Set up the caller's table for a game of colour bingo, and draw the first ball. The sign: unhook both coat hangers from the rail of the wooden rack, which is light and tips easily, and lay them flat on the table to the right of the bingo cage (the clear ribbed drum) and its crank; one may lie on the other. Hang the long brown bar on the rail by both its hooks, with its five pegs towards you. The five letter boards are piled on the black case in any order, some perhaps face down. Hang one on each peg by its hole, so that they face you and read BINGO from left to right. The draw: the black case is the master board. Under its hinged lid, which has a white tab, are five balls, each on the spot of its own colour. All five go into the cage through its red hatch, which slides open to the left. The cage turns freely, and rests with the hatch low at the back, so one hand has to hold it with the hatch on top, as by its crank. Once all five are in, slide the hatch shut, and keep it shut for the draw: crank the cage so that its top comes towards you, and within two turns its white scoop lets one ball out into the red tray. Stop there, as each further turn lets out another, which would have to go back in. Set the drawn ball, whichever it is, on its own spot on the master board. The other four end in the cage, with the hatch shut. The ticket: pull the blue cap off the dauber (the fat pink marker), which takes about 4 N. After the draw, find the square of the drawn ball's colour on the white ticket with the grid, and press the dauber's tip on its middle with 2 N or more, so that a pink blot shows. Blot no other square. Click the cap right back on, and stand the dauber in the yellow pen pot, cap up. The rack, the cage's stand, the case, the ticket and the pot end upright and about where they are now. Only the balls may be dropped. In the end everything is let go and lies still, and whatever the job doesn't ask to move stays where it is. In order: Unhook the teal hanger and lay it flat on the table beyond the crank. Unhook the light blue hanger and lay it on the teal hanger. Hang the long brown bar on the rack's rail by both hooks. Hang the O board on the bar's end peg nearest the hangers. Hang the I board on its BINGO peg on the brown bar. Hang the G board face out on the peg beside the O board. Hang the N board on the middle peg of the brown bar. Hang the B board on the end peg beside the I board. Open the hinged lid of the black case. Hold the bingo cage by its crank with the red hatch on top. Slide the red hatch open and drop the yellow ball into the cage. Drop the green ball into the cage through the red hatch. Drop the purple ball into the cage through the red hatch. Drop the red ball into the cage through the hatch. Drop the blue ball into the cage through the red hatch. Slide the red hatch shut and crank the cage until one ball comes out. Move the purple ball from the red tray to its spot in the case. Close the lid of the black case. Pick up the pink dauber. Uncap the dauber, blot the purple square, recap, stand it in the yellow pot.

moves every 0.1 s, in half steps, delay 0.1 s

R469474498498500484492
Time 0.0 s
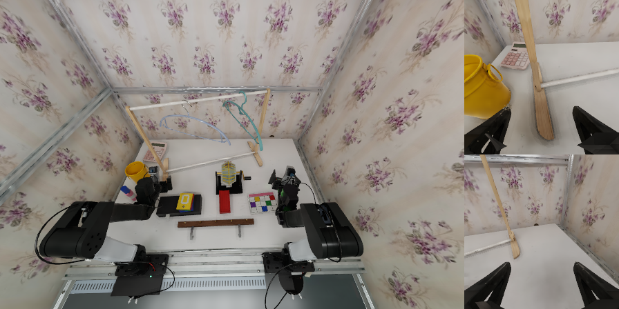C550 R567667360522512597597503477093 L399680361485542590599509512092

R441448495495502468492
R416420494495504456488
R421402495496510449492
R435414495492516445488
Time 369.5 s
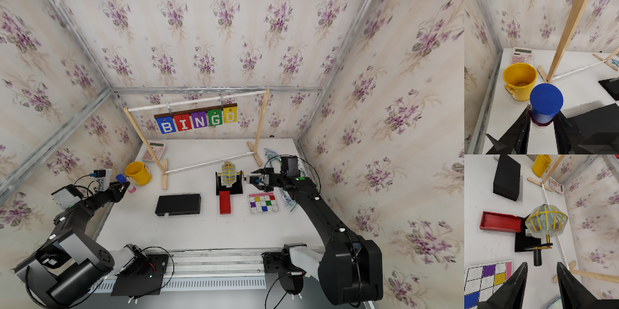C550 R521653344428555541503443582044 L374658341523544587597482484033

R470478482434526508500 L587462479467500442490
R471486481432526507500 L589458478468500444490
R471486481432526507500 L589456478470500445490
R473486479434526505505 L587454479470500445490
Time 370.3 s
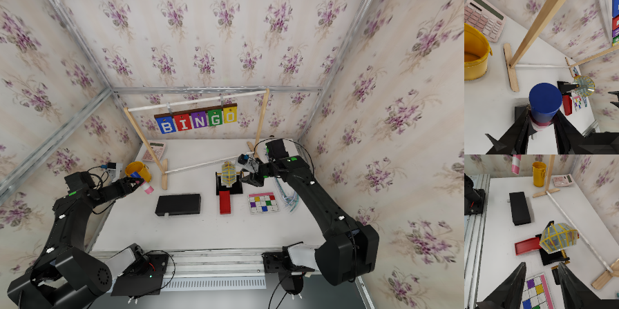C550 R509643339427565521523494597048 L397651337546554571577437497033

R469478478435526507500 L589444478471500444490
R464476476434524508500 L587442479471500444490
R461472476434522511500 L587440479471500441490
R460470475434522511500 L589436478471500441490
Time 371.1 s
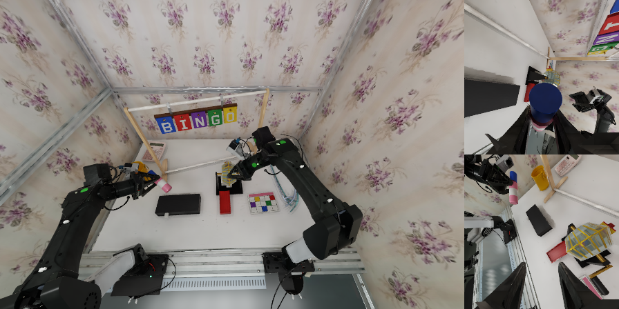C550 R497633334424565500540546579048 L422641333568548556542412524033

R459466474434520511500 L583440483472502440490
R459464477435520512505 L583442480471502441490
R459464477435520512505 L580440480471502441490
R459462479437520511500 L578438483472502442490
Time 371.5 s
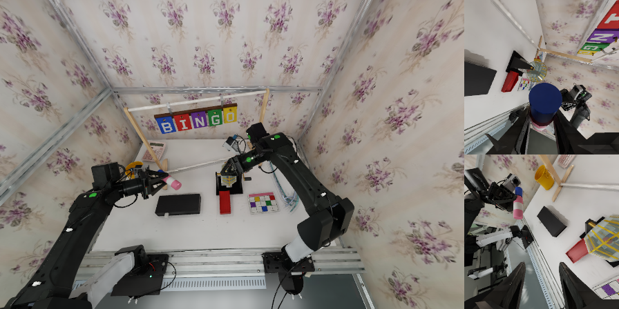C550 R491628331421560490544568559051 L435636331578538551519409537033

R457462481437520511500 L576438485474502444490
R457460484437520511500 L552448489482502458490
R456462485437520511500 L527458495493500473490
R452462489438518512500 L507466498498498484490
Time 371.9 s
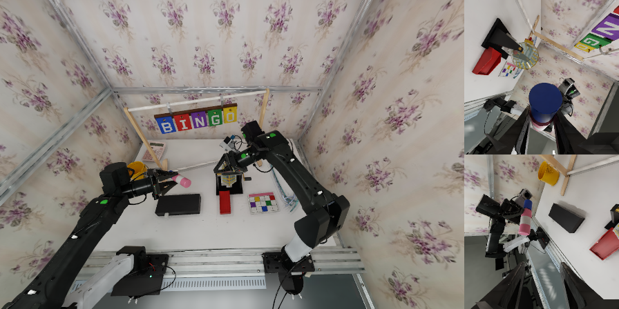C550 R486623328417554483545581536052 L446631328585527545501413549033

R449462492442518514500 L503476497503500491490
R443466492448518513500 L501482493503502494490
R442472494453516511500 L501484493504502496490
R457482495466512509500 L503486491506504497490
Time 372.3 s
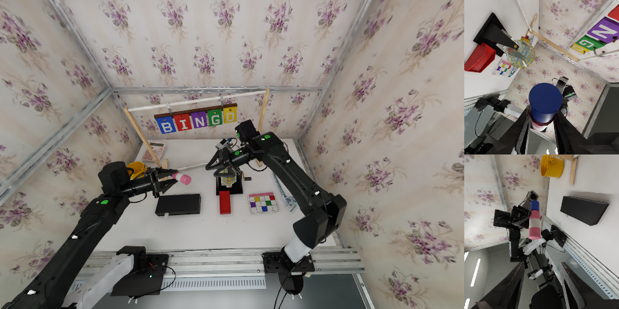C550 R477618325413543477543590505052 L447629329585523546495414551033

R463482495482508507500 L503490491504504499490
R469488498490504507500 L503496494
R470490493497502506500 L503500494
R473492493 L501502496
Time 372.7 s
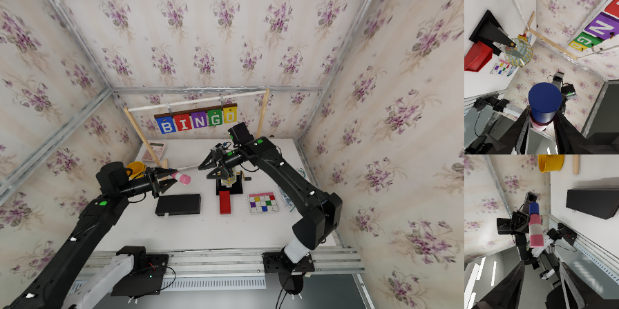C550 R471618324411539475542590492052 L447627329586521546495413550033

R479494496
R482494499504504504500
R483496500506504503500
R483498500506504503500
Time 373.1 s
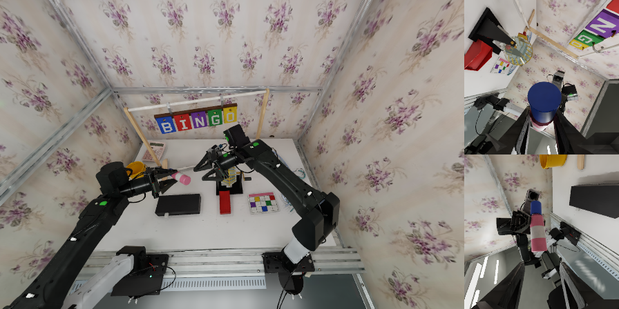C550 R467619322411538474541590490052 L447627328587521545495413550033

R484494502506504503500
R490492504506504503500
R497492506507504501500
R500494506507504501500
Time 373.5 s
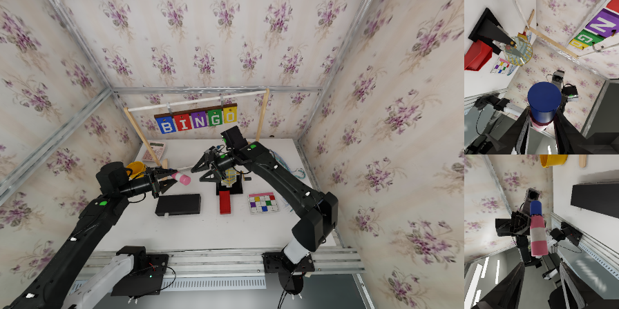C550 R465619322411537474541591489052 L447627328587521545495413549033

R500494506507504501500
R499494504507504501500
R500494503507502501500
R500492500
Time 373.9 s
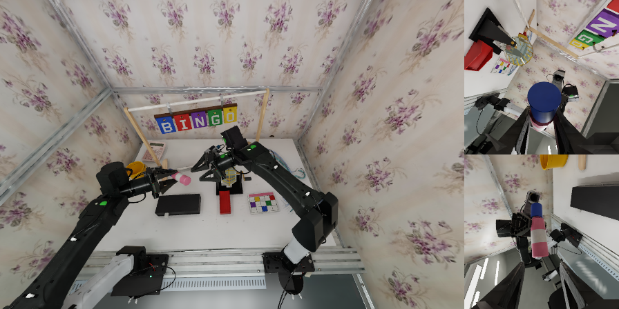C550 R465619323411537475541591490052 L447627328587521545495413549033

R501494499
R501496499
hold
hold
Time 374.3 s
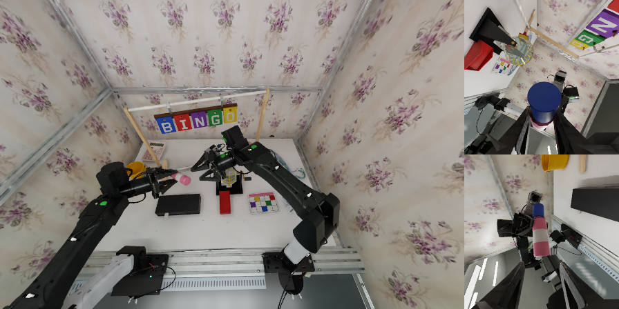C550 R465619323410537476540591491052 L447627328587521545495413550033

hold
hold
R480508495504498507500
R463514492506498511500
R465514493506498511500
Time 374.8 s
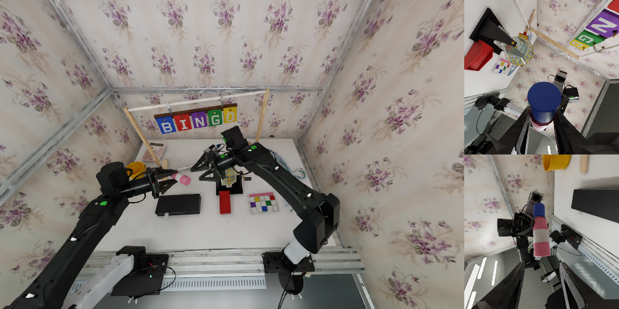C550 R464619322410537476539592493052 L447627328587521545495413550033

R463506501504500510500
R468500508504502510500
R468504505502502507500
R475510503
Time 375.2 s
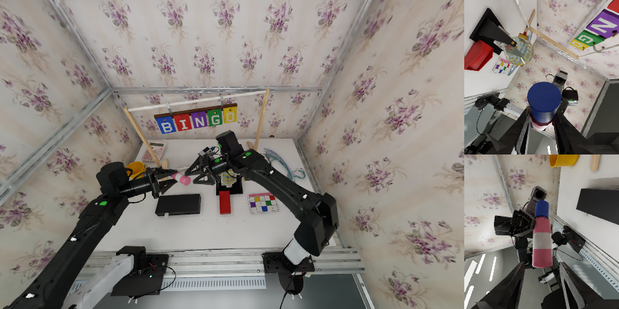C550 R459621320409533475535594497052 L447627328587521545495413550033

R477512506
R479516507
R477520506494504497500
R476526507494504497500
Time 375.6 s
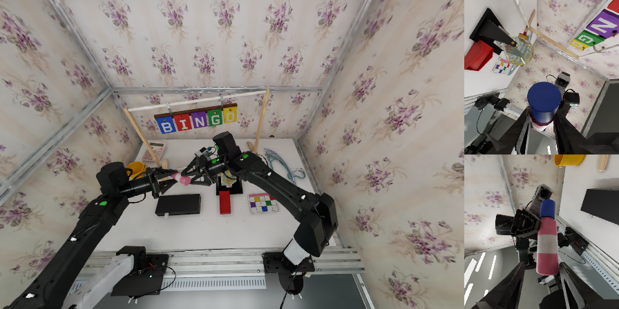C550 R456620319408531476532595499052 L447627328587521545495413550033

R476528507493504496500
R479528510493504496500
R483528512493504496500
R486528514493502496500
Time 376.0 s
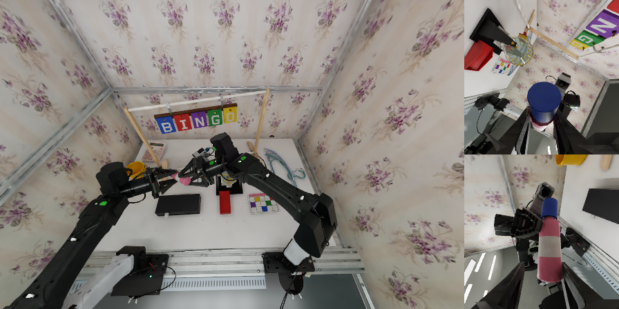C550 R454620318408531476532595499052 L447627328587521545495413550033

R487528513493502496500
R487526513493502496500
R487526513493502496500
R492524511493502496500
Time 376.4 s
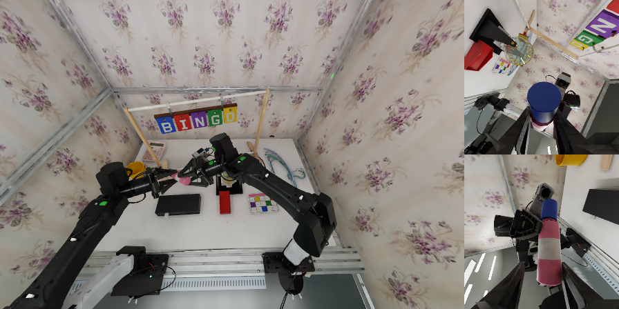C550 R453621318408531476532595499052 L447627328586521545495413550033

R496516507496502496500
R499506501
hold
hold
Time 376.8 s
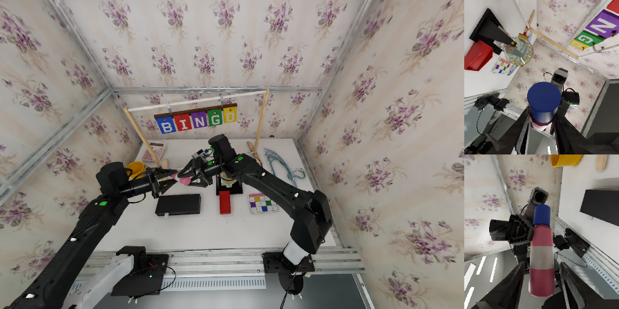C550 R452623320408532476534594496052 L447627328586521545495413550033

hold
R501500499500500500469
R501500499500500500469
R501500499500500500483
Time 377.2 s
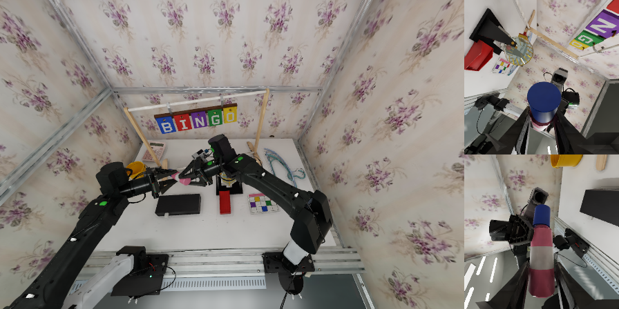C550 R452623320408532477534594496036 L447627328586521545495413550033

R501500499500500500491
R501500499500500500491
R501500499500500500491
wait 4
L501498501501500499528
L501496501501500499528
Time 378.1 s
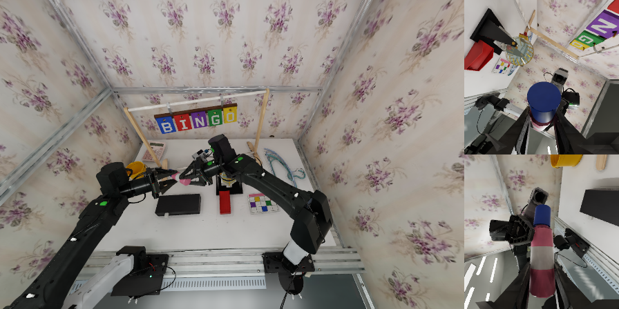C550 R452624320408532477534594496032 L447628328586521545495413550037

L500498500501500499519
R500490500
R499488499
R499488499
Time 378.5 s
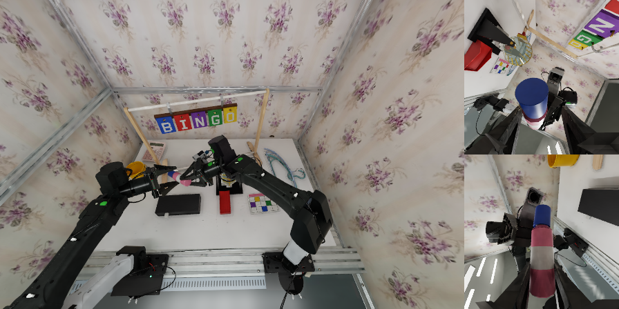C550 R452625320409533477535593495032 L447627329587521546495413549059

R500488500 L476498485
R500488500 L449490470
R500488500 L451490470
R500488500 L467488465509508506500
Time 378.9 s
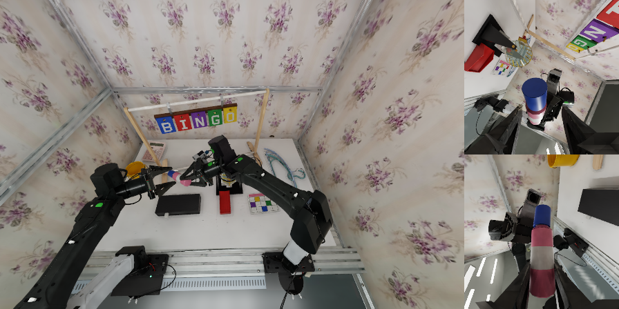C550 R452625320409533477535593495032 L441627328585521549493413549059

R500488500 L483486463517514508500
R510494501517490503490 L488488466527516512500
R523502503531484502490 L488490472536516515500
R533512504542478502490 L497490475541518518500
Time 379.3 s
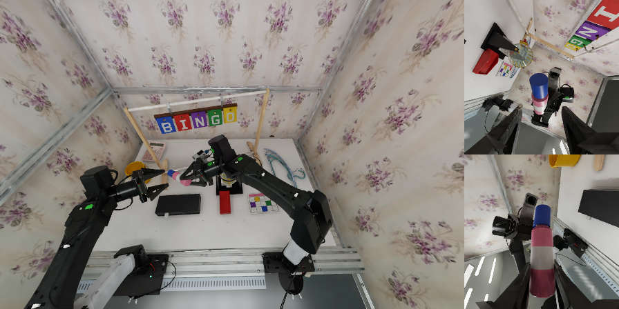C550 R453625319409533477535594497032 L437627325585521549496411545059

R540526505545476499490 L498490479546518519500
R543532508547474498490 L501488482548516522500
R543534505548472499490 L503490483551516522500
R541536504548470499490 L504492484551516522500
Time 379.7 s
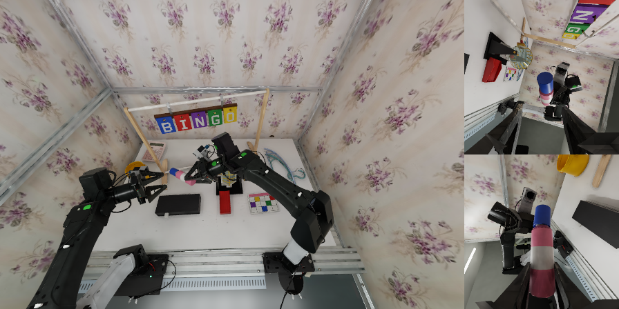C550 R458625321411538476532591525032 L436627323586520547509403524059

R541544504547470498490 L505494486553516523500
R541546504545470497490 L505498489553516523500
R541546504545470497490 L505502489553514523500
R541546504545472497490 L508504489554516522500
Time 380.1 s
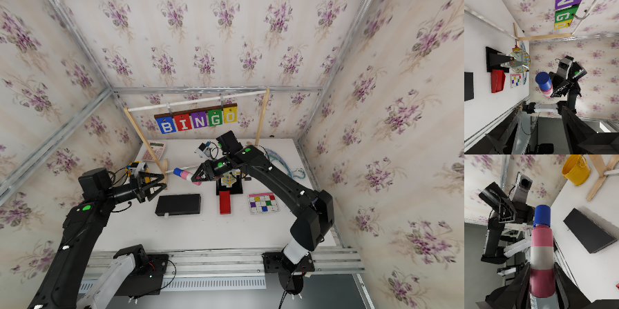C550 R463627322413543475527583549032 L436627323587519546520402502059

R543546505545472494490 L510506490554516522500
R543546508545474494490 L511502491555516523500
R544544509545474494490 L510500493558516523500
R544546509545474494490 L513500490558518523500
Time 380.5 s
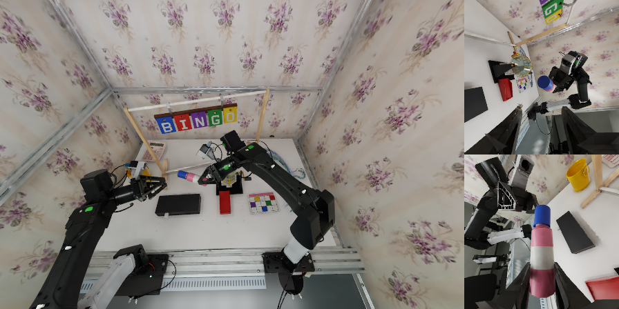C550 R468630323416548475518568572032 L436628323587518546530407478059

R545546508545474494490 L513502490558518523500
R545544505545474494490 L514502488558518523500
R547544504545476494490 L514502488558516523500
R550544501545476494490 L515502490558516523496
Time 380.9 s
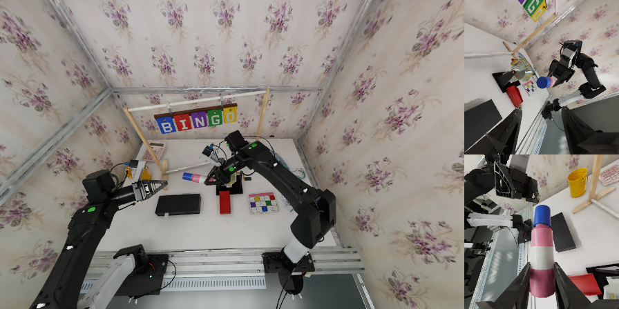C550 R473634326419554478507547588032 L437629323588516545539420454059

R554542496545476494490 L514502491558516523500
R552534495547474495490 L513502493558516523500
R552532495547474495490 L511504494558514523500
R551534494545474494490 L513506493558514523500
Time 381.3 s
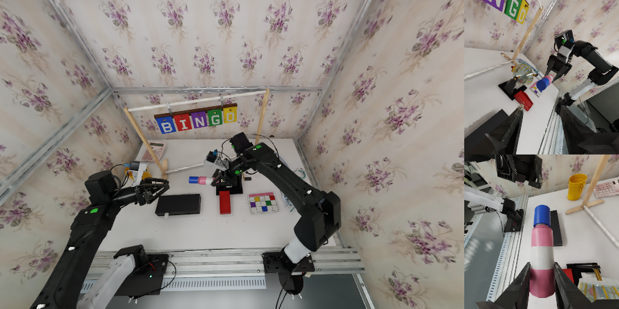C550 R480638328421560484495519598032 L439629323589515543544443430056

R552536495545476494490 L513506493558514523500
R551536496544476495490 L511504491560514522500
R549536498545476497490 L510504493560514522500
R535528498531482497490 L511504491560514522500
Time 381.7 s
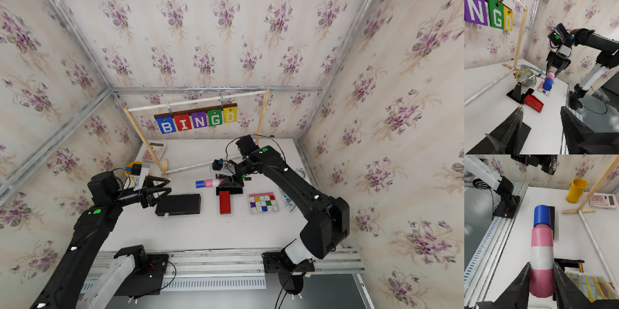C550 R486641329423564490483494598032 L440629323590513542544468416056

R524522495517488497490 L513504493560514522500
R514516494506494497490 L513504493558514520500
R513516493 L513504493557514522500
R514518491494500494490 L513504493558512520500
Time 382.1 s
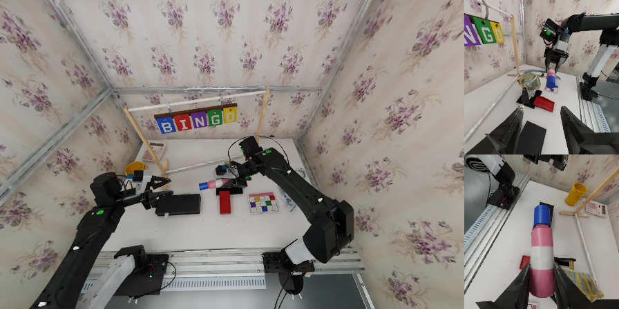C550 R488642330424564493476481595032 L442630322591512541541497409056

R514518491491502494490 L513506493558512520500
R513516490491502494490 L510508493558512520500
R510512490491502497490 L510506496558512520500
R506506491494502497490 L510506496558512520500
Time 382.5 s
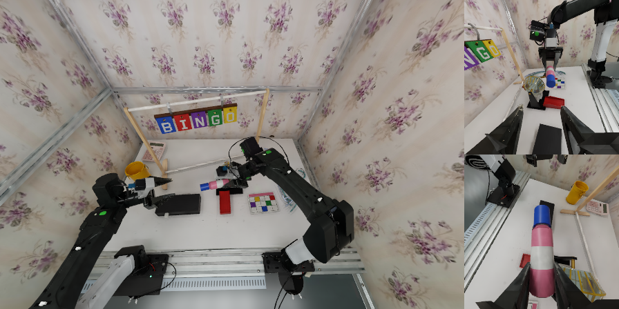C550 R489643330424565493476482595032 L443630322592510539536522409056

R503500494 L511508494557512519500
L511508491557512519500
L511508491557512519500
L511508494555512518500
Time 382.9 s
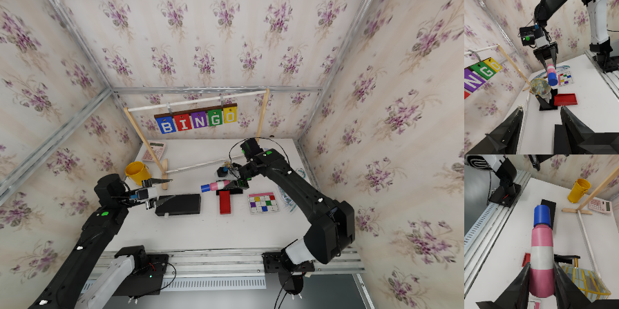C550 R490644329425566492476484596032 L445630321593508537527553420056

L511508494555510518500
L511510494555510518500
L511508494555510518500
L511510497555510518500
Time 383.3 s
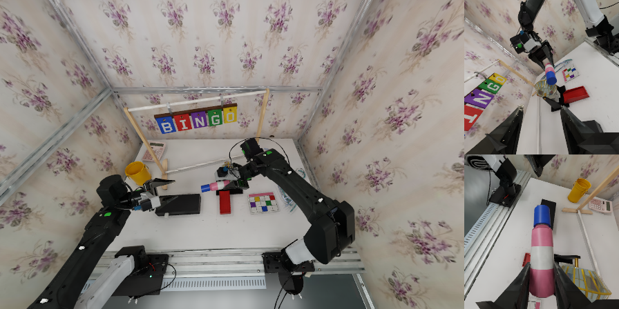C550 R490644329425566492476484596032 L446630320594507534518575436056

L513510496555510518500
L513510496554510519500
L513512498553510518500
L513514501550508518500
